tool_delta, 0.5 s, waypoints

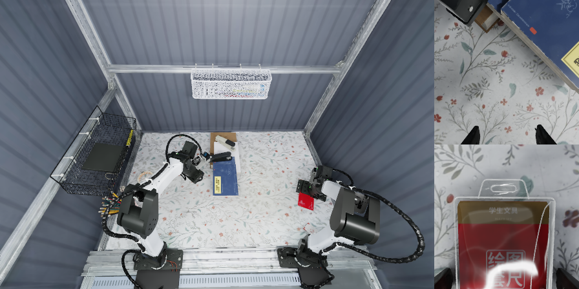R 480 899 404, 13 93 33, 93 0 -37, 92. L -104 806 448, 25 94 23, 70 -1 -71, 51. Camera 913, 0 78 63, 100 0 0

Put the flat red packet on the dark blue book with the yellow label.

R500500500500498500492 L500500500500499501501
